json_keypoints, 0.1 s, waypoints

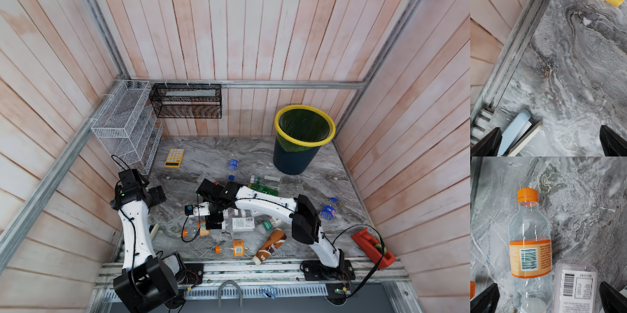R 192 190 100, -2 43 -90, 98 16 5, 91. L 241 427 161, 39 20 -90, 45 -89 0, 91. Camera -110 87 895, 62 -2 -78, -3 -100 1
{"right": {"points": [195.1, 138.8, 208.6, 137.9, 181.1, 97.2, 247.0, 199.4, 103.3]}, "left": {"points": [194.0, 403.2, 268.5, 266.1, 377.9, 160.6, 216.1, 476.8, 160.9]}}

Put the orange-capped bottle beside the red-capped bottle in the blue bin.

{"right": {"points": [186.1, 133.4, 206.8, 121.4, 164.0, 95.7, 229.5, 188.5, 94.7]}, "left": {"points": [195.1, 403.8, 268.6, 266.9, 378.3, 160.6, 216.3, 476.8, 160.5]}}
